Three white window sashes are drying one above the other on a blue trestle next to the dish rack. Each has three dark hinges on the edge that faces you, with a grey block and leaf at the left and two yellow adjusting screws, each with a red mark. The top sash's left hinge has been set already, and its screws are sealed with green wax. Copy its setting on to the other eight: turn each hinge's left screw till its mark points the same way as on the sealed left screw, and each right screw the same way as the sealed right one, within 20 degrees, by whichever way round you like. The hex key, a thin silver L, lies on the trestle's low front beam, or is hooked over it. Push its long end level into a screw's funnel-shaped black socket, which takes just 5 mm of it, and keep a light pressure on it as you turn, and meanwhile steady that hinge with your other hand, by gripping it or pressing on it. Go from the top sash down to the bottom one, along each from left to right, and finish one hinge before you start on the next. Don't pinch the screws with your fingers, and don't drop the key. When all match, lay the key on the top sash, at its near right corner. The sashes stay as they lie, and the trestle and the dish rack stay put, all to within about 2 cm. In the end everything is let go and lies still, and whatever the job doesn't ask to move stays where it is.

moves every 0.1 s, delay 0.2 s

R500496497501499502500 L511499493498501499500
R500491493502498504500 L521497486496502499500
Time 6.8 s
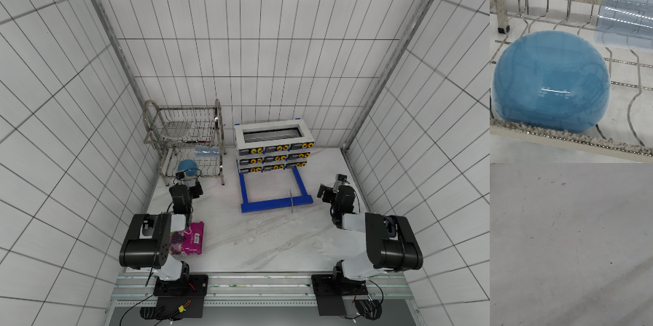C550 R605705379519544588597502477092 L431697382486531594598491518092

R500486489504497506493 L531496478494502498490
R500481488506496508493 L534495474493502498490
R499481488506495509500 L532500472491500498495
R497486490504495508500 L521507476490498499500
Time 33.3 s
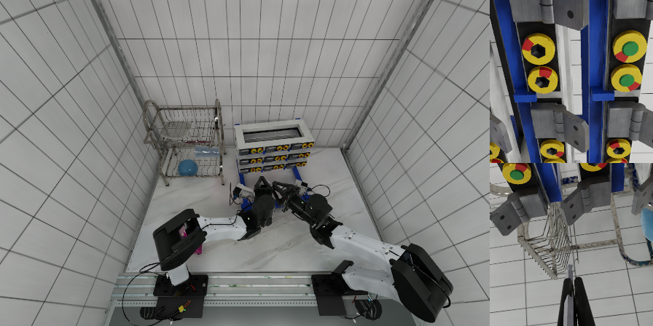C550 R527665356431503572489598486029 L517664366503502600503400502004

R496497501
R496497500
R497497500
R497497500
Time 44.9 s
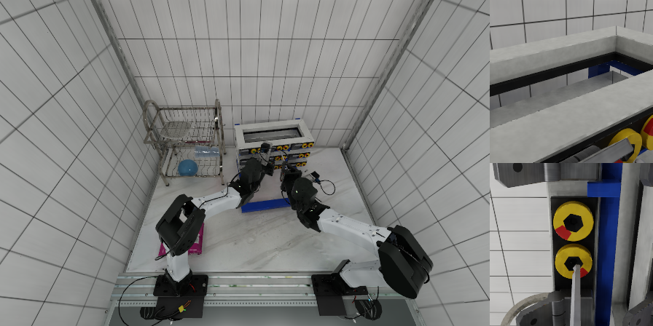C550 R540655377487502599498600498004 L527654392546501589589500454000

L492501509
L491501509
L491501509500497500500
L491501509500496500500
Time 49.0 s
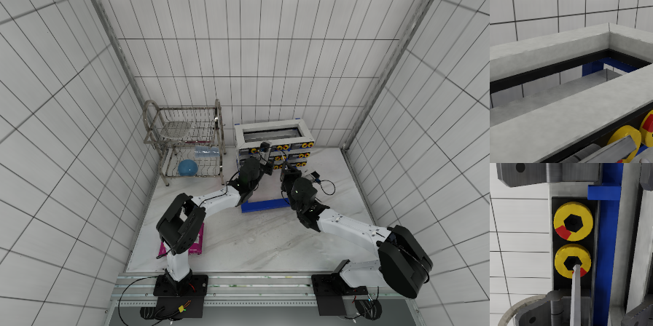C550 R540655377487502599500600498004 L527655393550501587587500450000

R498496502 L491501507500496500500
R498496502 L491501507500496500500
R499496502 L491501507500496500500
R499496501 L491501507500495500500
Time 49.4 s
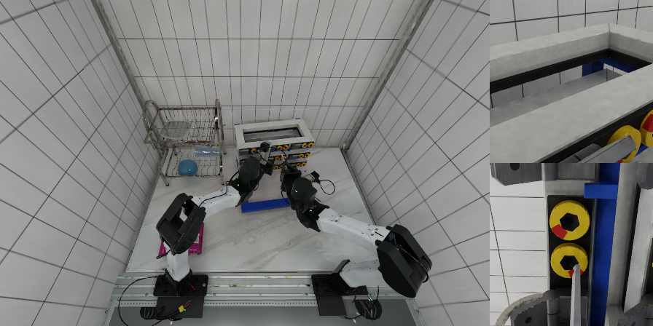C550 R540655378487502599500600498004 L527655393550501587587500450000

R499496501 L491501507500496500500
R500497501 L491501507500496500500
L491501507500496500500
L491501507500496500500
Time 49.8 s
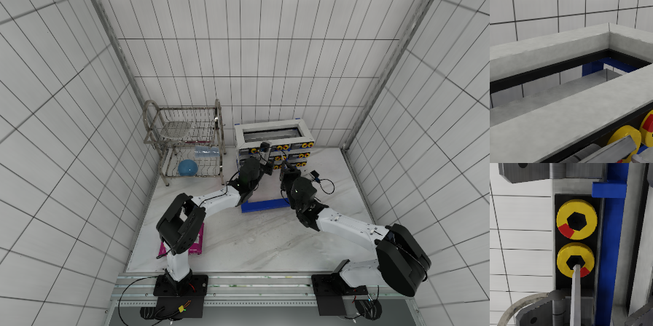C550 R539655378487501599500600499004 L527655393550501587587500450000

L491501507500496500500
R500501503499497500497 L491501507500496500500
R500501506499495501497 L491501507500496500500
R500501507499494501497 L491501507500496500500
R498502506499495501497 L491501507500496500500
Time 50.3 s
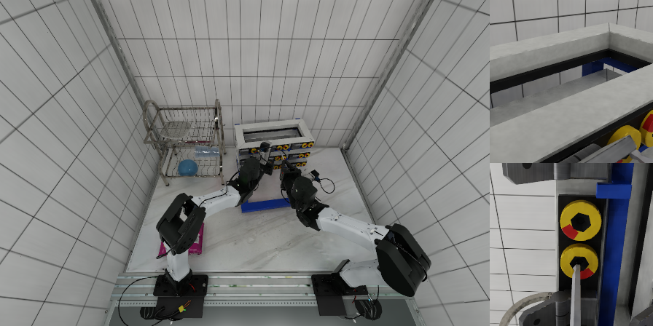C550 R540654379486500599500600500004 L527655393550501587587500450000

R497501505499497501497 L491501507500496500500
R498500503 L491501507500496500500
R498500503 L491501507500495500500
R498500503 L491501507500495500500
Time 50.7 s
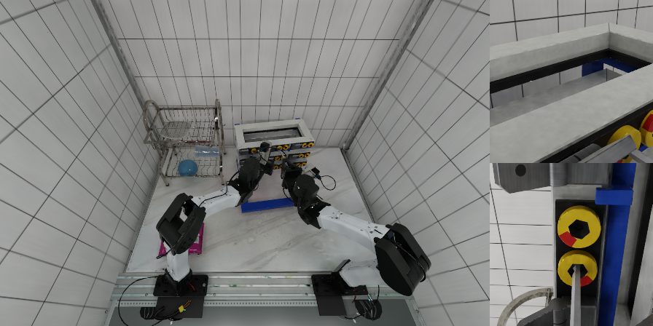C550 R540654380482501598500600499004 L527655393550501587587500450000

R498500503 L491501507500495500500
R498500503 L491501507500495500500
R498500503 L491501507500495500500
R498500503 L491501507500496500500
R498500502 L491501507500495500500
R498500502500498493497 L491501507500495500500
R498500501502498486497 L491501507500495500500
R497501501506498464497 L491501507500495500500
R497501501509499445497 L491501507500495500500
R497501501512499432497 L491501507500496500500
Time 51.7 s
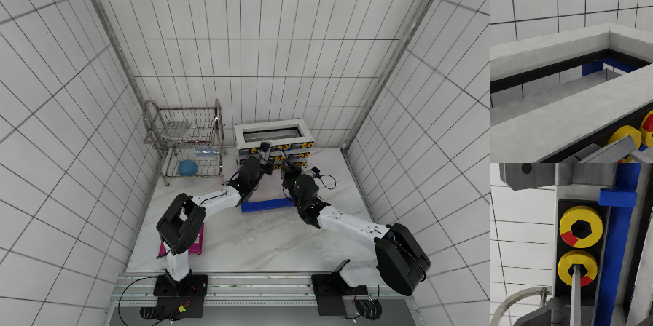C550 R540654380482501598508600501004 L527655393550501587587500450000

R497501501513499425497 L491501507500496500500
R497502501514499421497 L491501507500495500500
R497502501514499419497 L491501507500495500500
R497502501514499419497 L491501507500495500500
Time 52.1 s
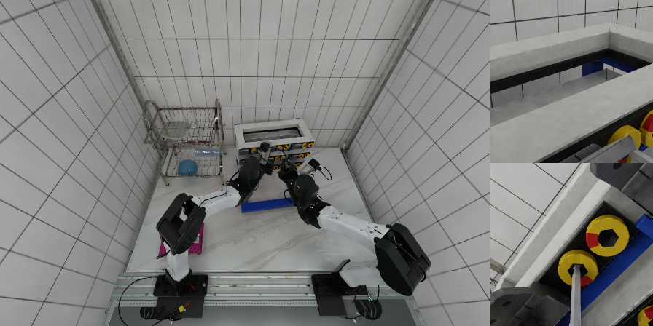C550 R540654380483501598564576511004 L527655393550501587587500450000

R497502501514499419497 L491501507500496500500
R497502501512498430497 L491501507500495500500
R497503501510498441497 L491501507500495500500
R497503496507498461497 L491501507500495500500
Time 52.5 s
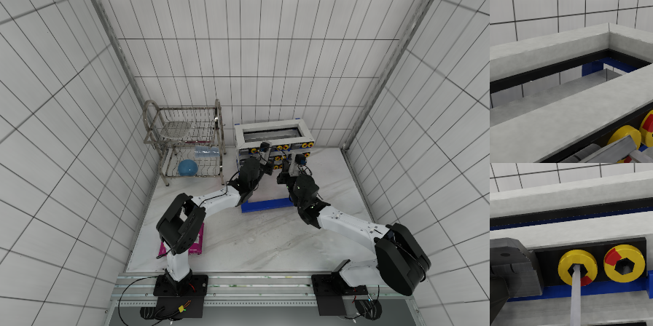C550 R540655380483501599598508517004 L527655393550501587587500450000

R498503492504498477497 L491501507500495500500
R500503485501499489497 L491501507500495500500
R503503478500501495497 L491501507500496500500
R509503477500505498497 L491501507500495500500
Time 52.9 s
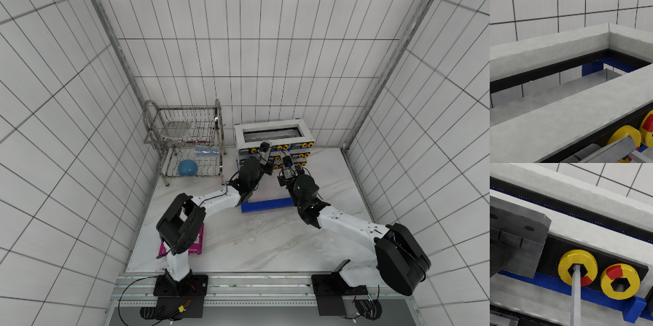C550 R540655380483501599594469516004 L527655393550501587587500450000

R513504480499509500497 L491501507500495500500
R517508490498512501497 L491501507500495500500
R517510495497513502497 L491501507500495500500
R513511498497510502497 L491501507500495500500
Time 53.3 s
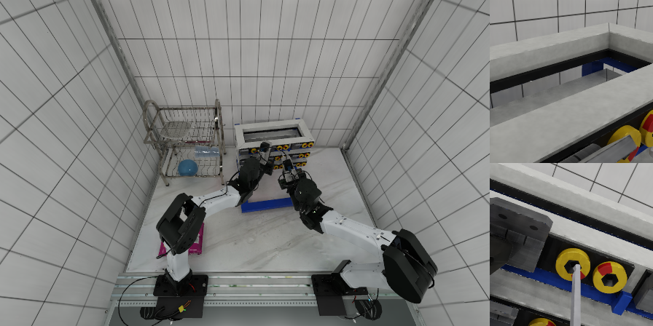C550 R541653376486499599593466513004 L527655393550501587587500450000

R508510499497506503497 L491501507500495500500
R504510502497502503497 L491501507500496500500
R502510504497500504497 L491501507500495500500
R502508505498499504497 L491501507500495500500
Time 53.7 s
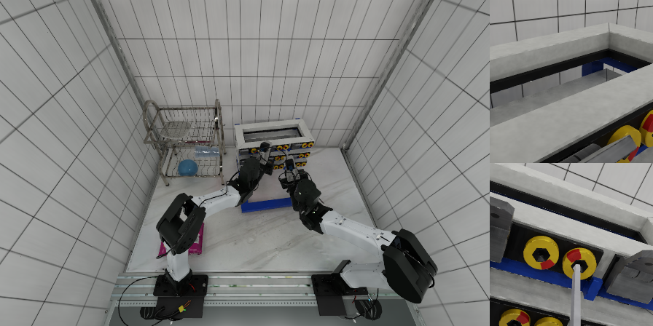C550 R544653376494499600594466505004 L527655393550501587587500450000

R502506506498498504497 L491501507500496500500
R501504506499497505497 L491501507500495500500
R499502505499496505497 L491501507500495500500
R498501504499497505497 L491501507500495500500
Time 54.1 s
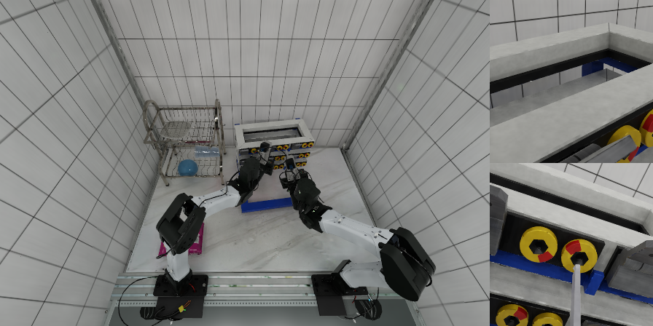C550 R545655378494501600594467506004 L527655393550501587587500450000

R498500503499497505497 L491501507500495500500
R498499502500498504497 L491501507500495500500
R499500501500498504497 L491501507500495500500
R498501501499499503497 L491501507500495500500
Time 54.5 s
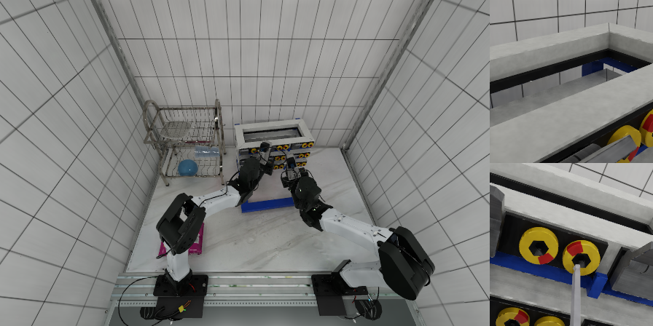C550 R546655379492501600595468508004 L527655393550501587587500450000

R499500500500499504497 L491501507500495500500
R499500500500500504497 L491502507500495500500
R500500500500500503497 L491501507500495500500
L491501507500495500500
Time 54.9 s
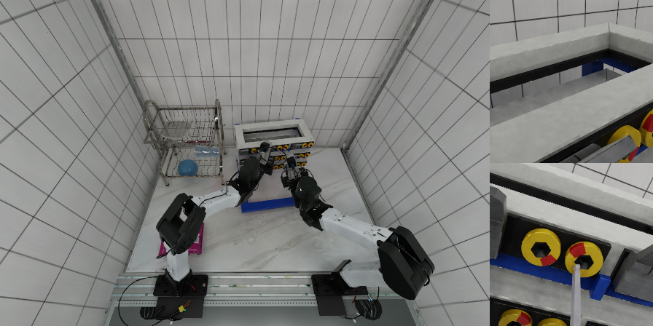C550 R545655379491501600595469509004 L527655393550501587587500450000

L491501507500495500500
L491501507500495500500
L491501507500495500500
R502498500500500499497 L491501507500495500500
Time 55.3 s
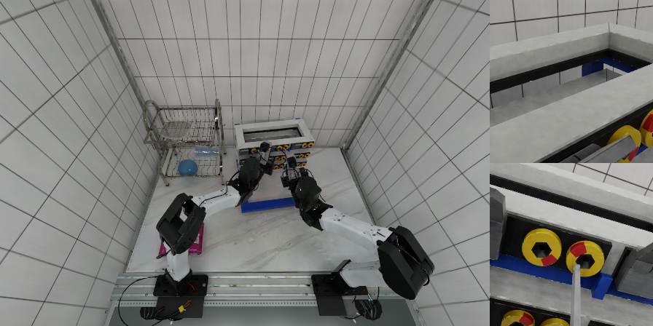C550 R545656379491502600595471509004 L527655393550501587587500450000

R504496501500500498497 L491501507500495500500
R503496500 L491501507500495500500
R502497500 L491501507500496500500
R500497499 L491501507500495500500
R501497499 L491501507500495500500
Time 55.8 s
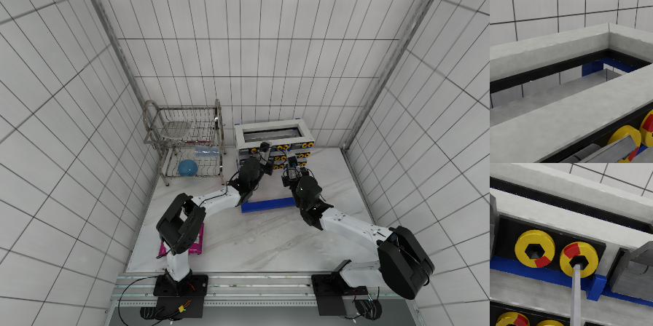C550 R546655380491501600596472509004 L527655393550501587587500450000

R501497499 L491501507500495500500
R501497499 L491501507500495500500
R501497499 L491501507500495500500
R501498498 L491501507500495500500
R501498498 L491501507500495500500
R501499499 L491501507500496500500
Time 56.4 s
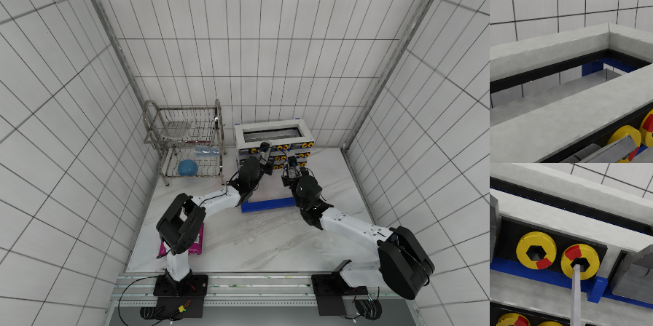C550 R546655380491502600595471509004 L527655393550501587587500450000

L491501507500496500500
L491501507500495500500
L491501507500495500500
R500501503500497499497 L491501507500495500500
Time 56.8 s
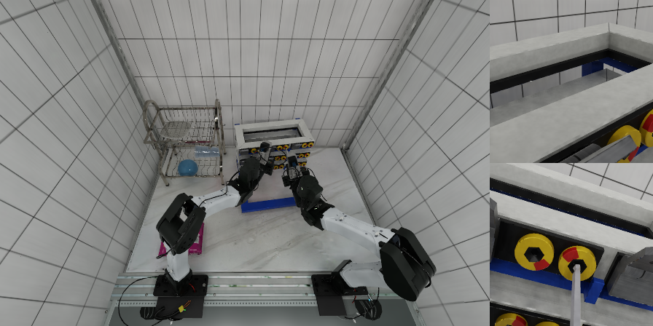C550 R546654380491501600595470509004 L527655393550501587587500450000

R501501506500495499497 L491501507500495500500
R501501506500495499497 L491501507500495500500
R498501505500496499497 L491501507500495500500
R497500504 L491501507500495500500
R497500504 L491501507500495500500
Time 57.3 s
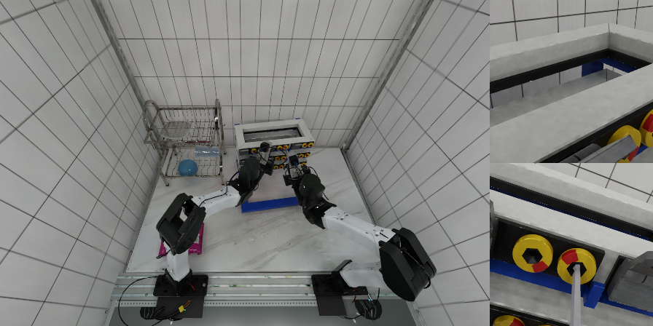C550 R547655381487502599594469513004 L527655393550501587587500450000

R498500503 L491501507500495500500
R498501503 L491501507500495500500
R498501503 L491501507500495500500
R498501503 L491501507500495500500
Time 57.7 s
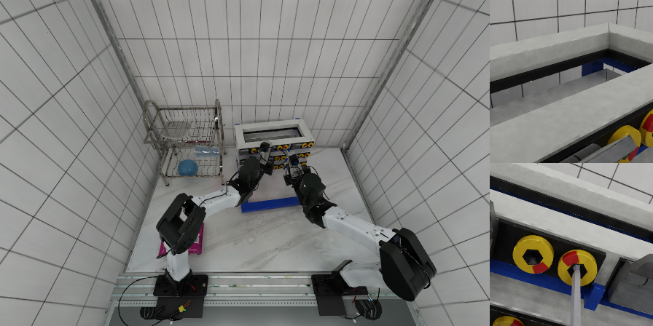C550 R547654381486502599594469514004 L527655393550501587587500450000

R498501503 L491501507500495500500
R498501503 L491501507500495500500
R498500503 L491501507500495500500
R498501503497499521497 L491501507500495500500
R498501503494500542497 L491501507500495500500
R498501503492500560497 L491501507500495500500
R497500503490500569497 L491501507500495500500
R497500503490500574497 L491501507500495500500
R497500503489500576497 L491501507500495500500
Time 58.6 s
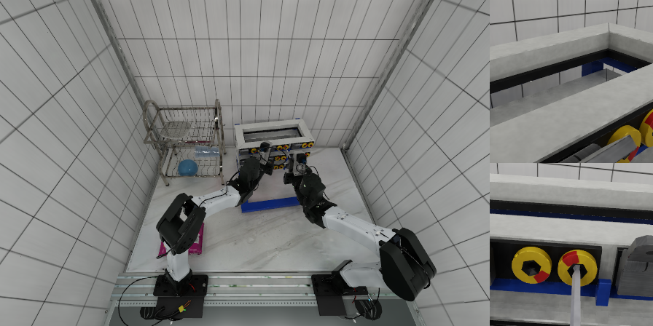C550 R547654381486502599599504514004 L527655393550501587587500450000

R497500503489500577497 L491501507500495500500
R497500503489500577497 L491501507500495500500
R497500503491500567497 L491501507500495500500
R497500503492500557497 L491501507500495500500
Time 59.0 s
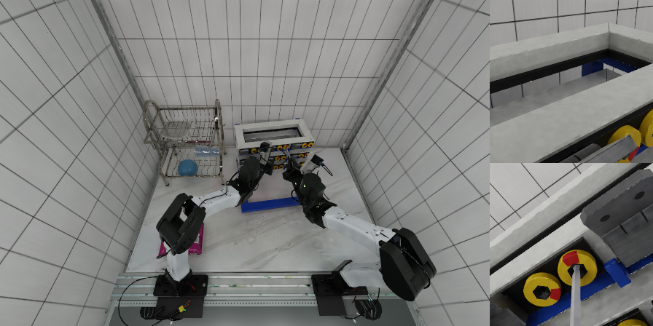C550 R547654381485502599572568509004 L527655393550501587587500450000

R497500502495500538497 L491501507500495500500
R498500502497500523497 L491501507500495500500
R498500503499500512497 L491501507500495500500
R498501503499500507497 L491501507500495500500
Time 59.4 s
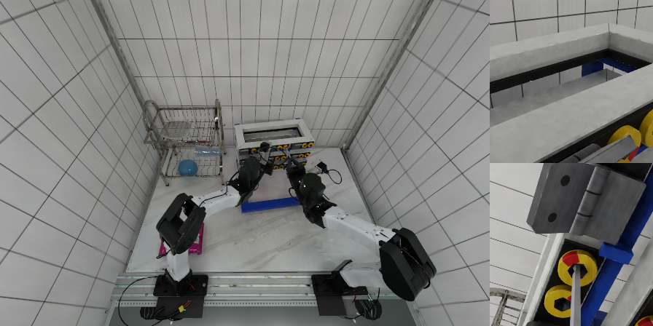C550 R546654381485502599530595503004 L527655393550501587587500450000

R498500503500500504497 L491501507500495500500
R498500503 L491501507500495500500
R498501503 L491501507500495500500
R498500503 L491501507500495500500
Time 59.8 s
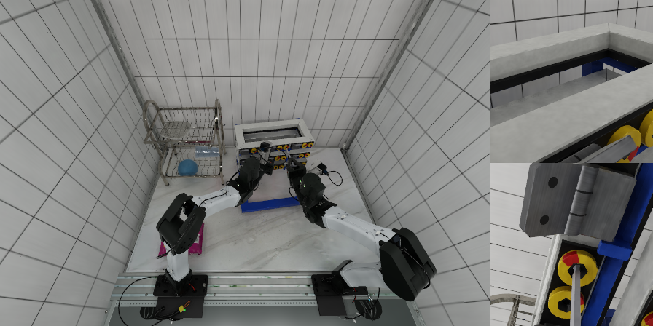C550 R546654381485502599524597502004 L527655393550501587587500450000

R498500497 L497500502500495500500
R499500492 L503498497500495500500
R503500484 L506498488500496500500
R507501476500502501497 L509498478500496500500
R515501474501505494497 L520498474501499500500
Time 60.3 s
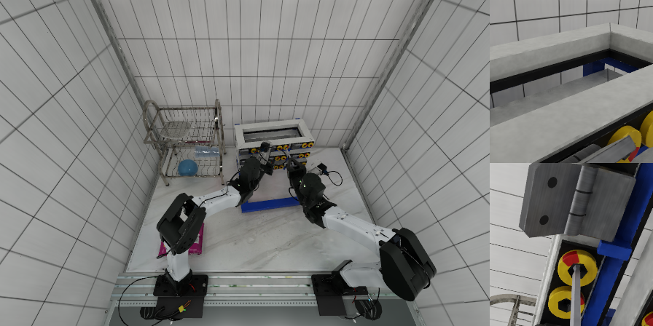C550 R547654381485502599523597502004 L528655393549501587587500451000

R523505477501509487497 L532499471501502500500
R530513487498512480497 L543499474501506500500
R533519493496514477497 L549498482500507500500
R527519496496512480497 L540500488500505500500
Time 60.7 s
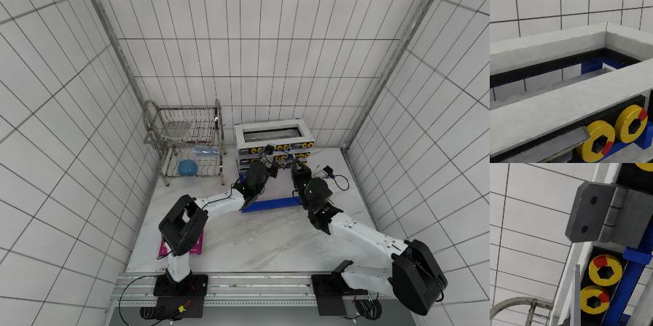C550 R550649375489497599526596506004 L532655389546501589589500454000

R527520499495512479497 L538503491499505501500
R526519501495511479497 L536506491499506502500
R524517501495510481497 L535506491499506503500
R517517499495507486497 L527508488498505503500
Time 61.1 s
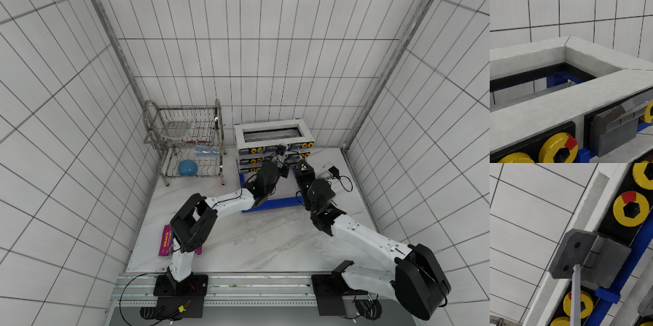C550 R557650375498497600542591503004 L543653389548499588588499452000

R509517498495505490497 L519508486498505503500
R506517497495503493497 L514506486498504503500
R505517497495502495497 L512505487499504502500
R504517497495502495497 L512505487499504502500
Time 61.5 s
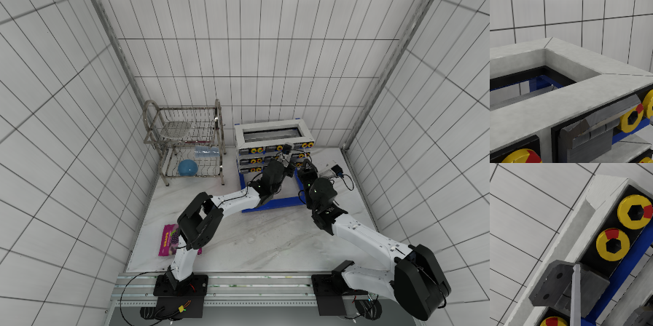C550 R561650376504498600551586500004 L548653389549499587587499451000

R504517497496502496497 L512505487499504502500
R504516497496502496497 L511505488499504502500
R503511498497501498497 L507504492499503502500
R501504498 L502503496
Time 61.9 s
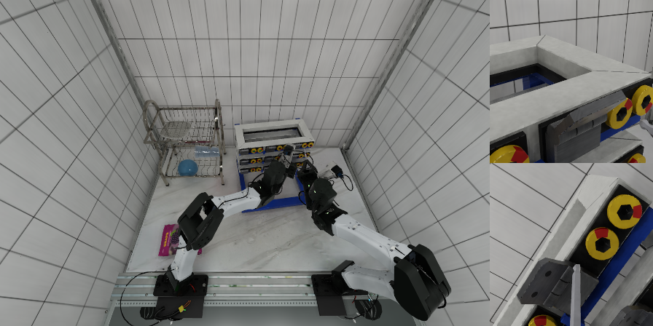C550 R562652376505500600553585498004 L549654388551500586586499449000

L500502499
hold
hold
hold
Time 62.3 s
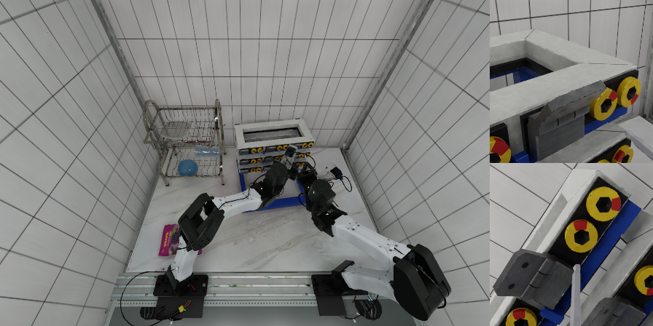C550 R562655375506502600555584495004 L551655386552501586586500448000

hold
hold
hold
hold
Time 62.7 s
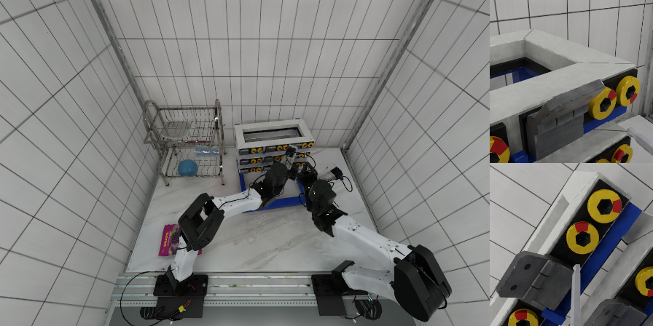C550 R562654375506501600554584495004 L551655386552501586586500448000

R502500500500501493497 L497501504
R504500500499502486497 L495501508500501500500
R505500503499502481497 L497500509
R505499505499502479497 L498500511
R504499507499502478497 L500500511
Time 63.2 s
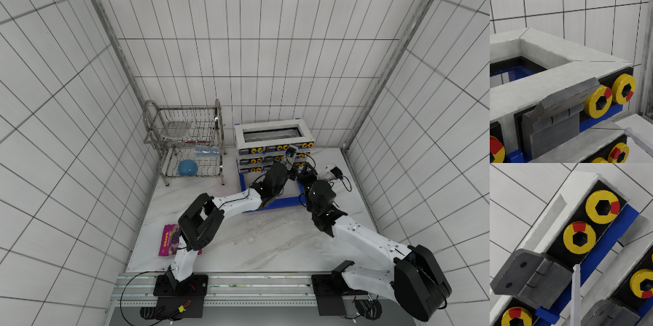C550 R563655375507502600560580494004 L551655386553502585585500447000

R503499508499502477497 L503500509
R501498512499500478497 L504499509
R500496514500499480497 L503499508
R499492513501498484497 L501499507
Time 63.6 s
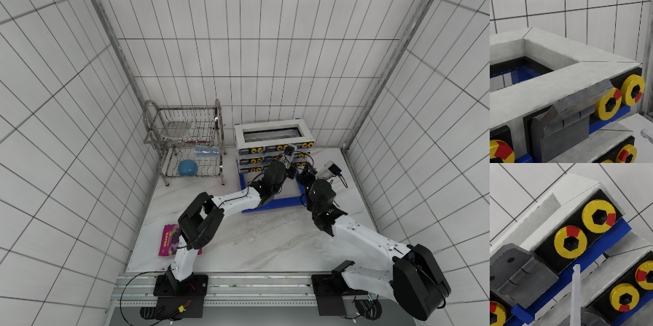C550 R564655376508502600573568492004 L550655388554502584584500446000

R496488512502496484497 L501498507
R495485512503495483497 L501498507
R495484513503495481497 L500499506
R495485513503495480497 L500500503
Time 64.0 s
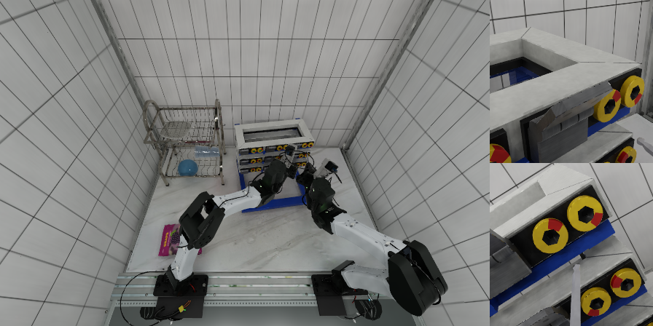C550 R566658378510505599586550489004 L551655389554502584584500446000

R494485511504495486497
R495484510504496492497
R495483509505496497497
R495484508505497499497
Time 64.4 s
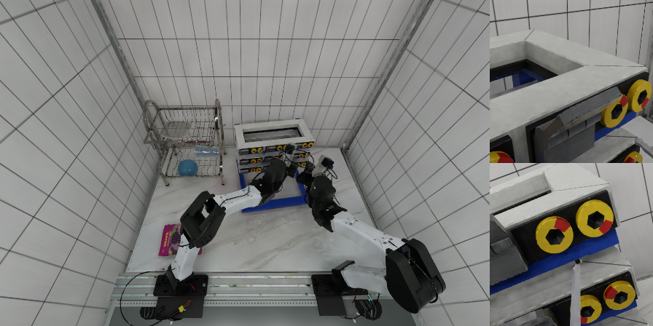C550 R566659380507505600594533491004 L551655390553502585585500447000

R495485507505498501497
R495485507505498501497
R495485507505498502497
R495484506504498502497
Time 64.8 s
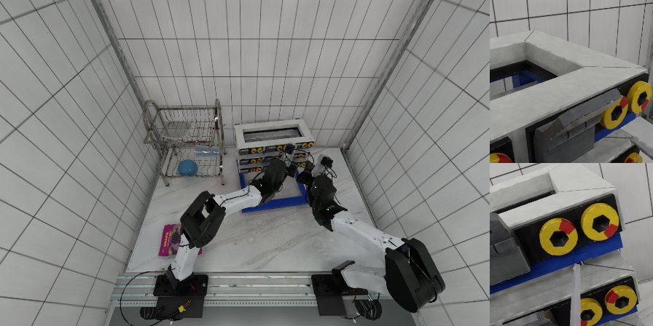C550 R566658381506505600595531493004 L551655390553501585585500447000

R496486505504499502497
R498490503503499501497
R499497502
hold
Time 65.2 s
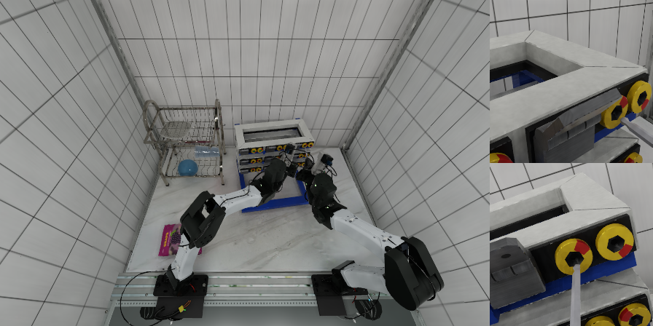C550 R565655382505502600595532495004 L551655390553501585585500447000

hold
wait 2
L505500507
L511500514
L510501513
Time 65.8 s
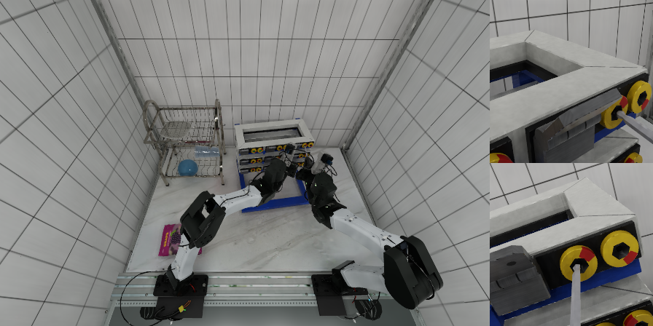C550 R564654382504501600595532496004 L551655390553501585585500447000

L507504512
L506504511
R500500501500498500497 L501503514
R501500503500496499497 L496504514
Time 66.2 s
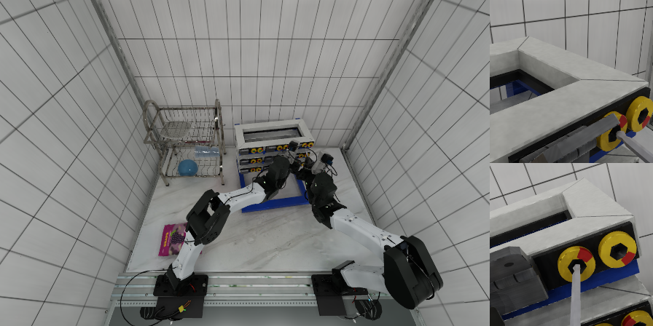C550 R565654382505501600595532495004 L555655394553501585585500447000

R502500504500495499497 L493506513
R501500504500496499497 L494505511
R498500503499496500497 L493504510
R498500503 L490505512
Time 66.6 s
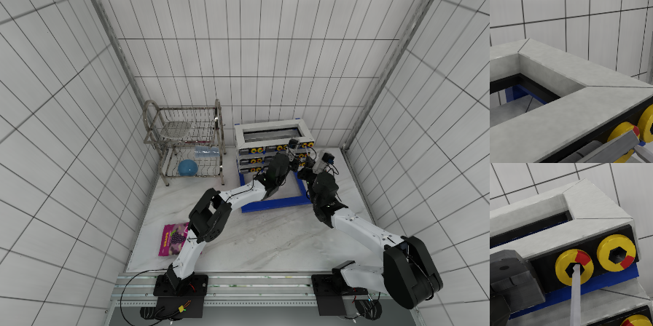C550 R566654383502501600595532498004 L555655397554501584584500446000

R499500503 L487505513
R499499503 L486505514
R499499502 L486505514499497500500
R499499502 L486505514499496500500
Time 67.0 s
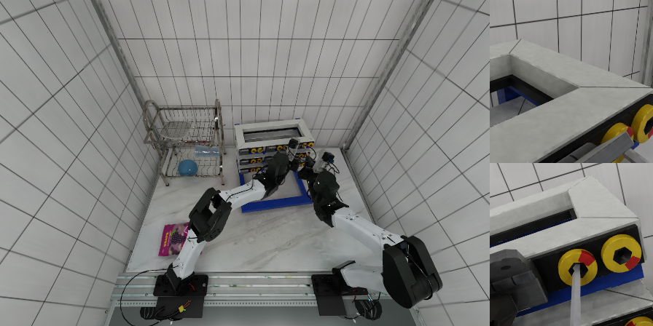C550 R565655384500501600595531500004 L556655397556501583583500444000

R498499502 L485505514499496500500
R499499502 L485505514499495500500
R499499502 L485505514499495500500
R499499502 L485505513500495500500
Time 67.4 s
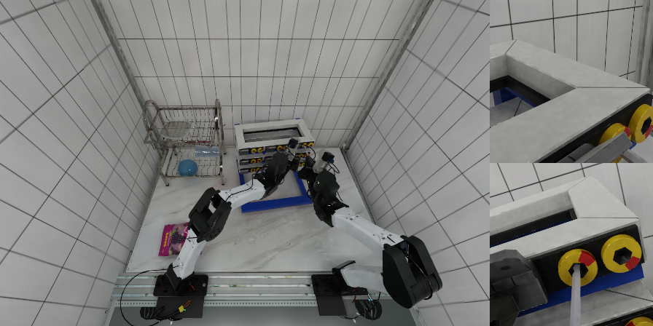C550 R565655384500501600595531500004 L556655397558501581581500442000

R499499502 L485505513499494500500
R499499502 L485505513499494500500
R498499502500499519497 L485505513499494500500
R498499502500499538497 L486505513500494500500
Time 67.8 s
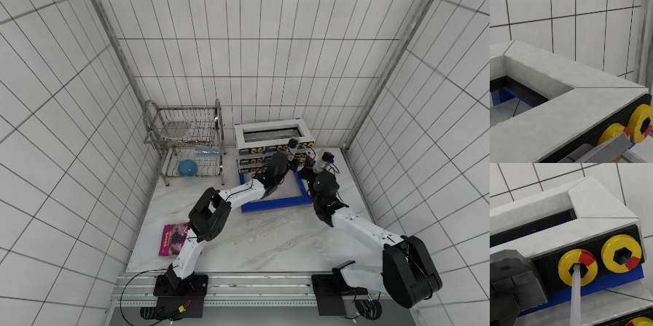C550 R565655384500501600595531500004 L556655397559501581581500441000

R498499502500499554497 L486505512500495500500
R498499502500499562497 L486505512499495500500
R498499502499500566497 L486505512499494500500
R498499502499499568497 L486505512500494500500
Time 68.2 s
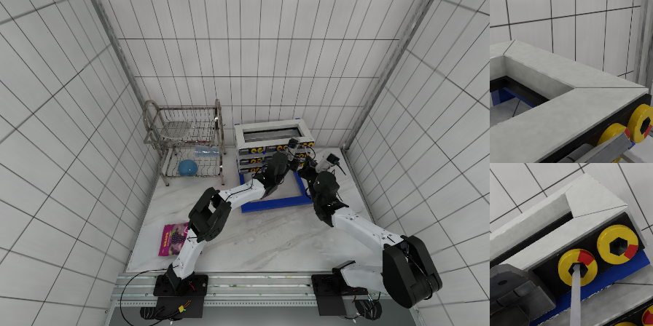C550 R565655384500501600580559499004 L556655397559501581581500441000

R498499502499500569497 L486505512500494500500
R498499502499500570497 L486505512499494500500
R498499502499500561497 L486505512499494500500
R499499502499500551497 L486505512500494500500
